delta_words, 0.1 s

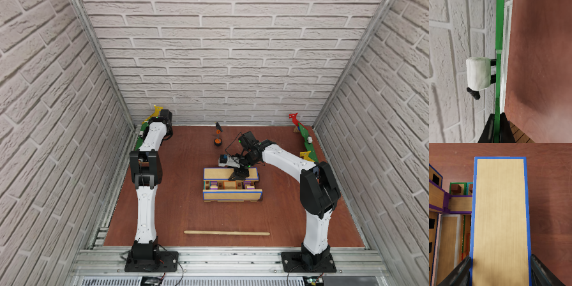R 79 795 465, -57 83 -1, 0 1 100, 63. L -360 782 649, -75 64 17, 65 76 2, 4. Camera 903, 0 78 63, 100 0 0

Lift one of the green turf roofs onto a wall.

R right 1 up 11 away 2 tipaway 0 close 41 L left 1 up 13 near 3 tipnear 1 close 4
